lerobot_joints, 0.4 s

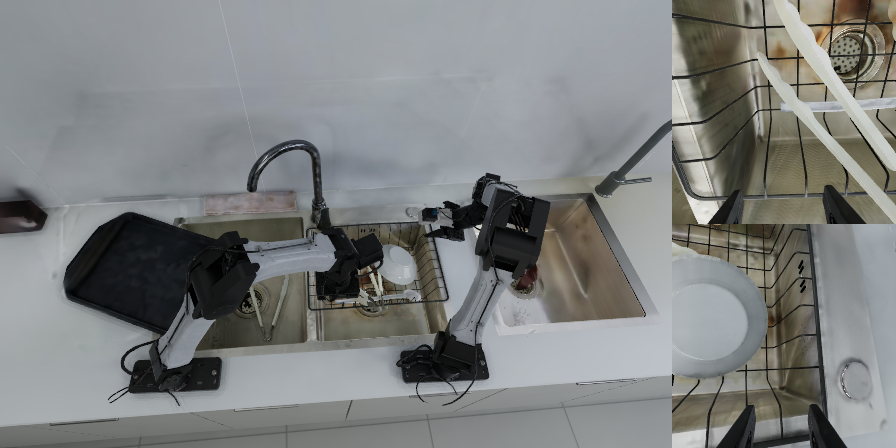R joints -21 116 73 -50 -41 -116, 363 -330 47, 20 62 -76, 97 -2 24, 36. L joints -65 126 96 -61 0 -67, 179 -65 33, 0 1 -100, 3 -100 -1, 53. Camera -187 -38 942, 54 -3 -84, -4 -100 1
{"right_j1.pos": -21.0, "right_j2.pos": 115.8, "right_j3.pos": 73.3, "right_j4.pos": -50.4, "right_j5.pos": -40.6, "right_j6.pos": -116.3, "right_grip.pos": 38, "left_j1.pos": -64.7, "left_j2.pos": 125.6, "left_j3.pos": 96.1, "left_j4.pos": -60.9, "left_j5.pos": 0.3, "left_j6.pos": -66.8, "left_grip.pos": 56}

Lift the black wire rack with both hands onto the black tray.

{"right_j1.pos": -21.0, "right_j2.pos": 115.8, "right_j3.pos": 73.3, "right_j4.pos": -50.4, "right_j5.pos": -40.6, "right_j6.pos": -116.3, "right_grip.pos": 37, "left_j1.pos": -65.0, "left_j2.pos": 127.3, "left_j3.pos": 92.3, "left_j4.pos": -55.6, "left_j5.pos": 0.3, "left_j6.pos": -67.6, "left_grip.pos": 57}
